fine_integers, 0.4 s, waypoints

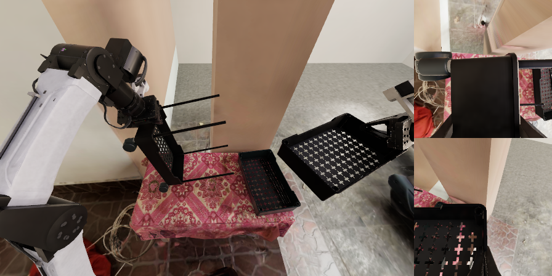R 374 -418 317, 73 34 -59, 43 -90 1, 3. L 418 201 296, 43 -13 -89, 7 -98 18, 53. Camera 44 30 623, 69 0 -73, 0 -100 0
37360,-41781,31736,-25762,-5964,-13066,305,41800,20138,29589,29094,1586,6460,5279

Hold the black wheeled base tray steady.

34969,-41761,34342,-25738,-5760,-12811,0,41919,19817,30466,25666,1374,5923,1165
